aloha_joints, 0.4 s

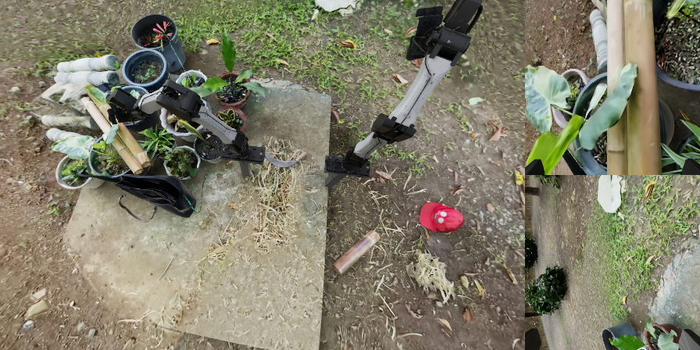R joints -18 87 129 -79 -19 67, 334 -303 948, 82 8 -56, -54 -21 -82, 94. L joints 81 128 88 -2 -6 48, 75 839 556, 2 76 -65, 59 -53 -61, 95. Camera -410 110 1578, 28 3 -96, 13 -99 1
[1.417, 2.229, 1.544, -0.027, -0.098, 0.832, 1.00, -0.313, 1.515, 2.255, -1.381, -0.328, 1.165, 1.00]

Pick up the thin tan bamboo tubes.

[1.421, 2.252, 1.538, -0.006, -0.102, 0.837, 1.00, -0.296, 1.500, 2.257, -1.391, -0.338, 1.162, 1.00]
